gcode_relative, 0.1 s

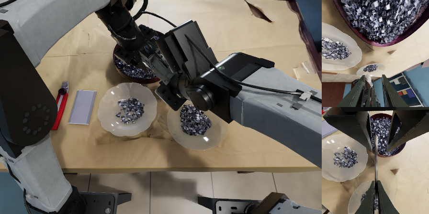R 306 -4 130, 48 28 -83, 73 -65 21, 8. L 368 51 129, -8 -39 -92, 73 -65 22, 36. Camera 59 1 549, 40 3 -92, 4 -100 -2

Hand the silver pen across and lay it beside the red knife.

T1 G91 G1 X0.0 Y0.0 Z0.0 A0.0 B0.0 C0.0 S2.1
T2 G91 G1 X-0.1 Y0.2 Z-0.4 A0.0 B0.0 C0.0 S34.7
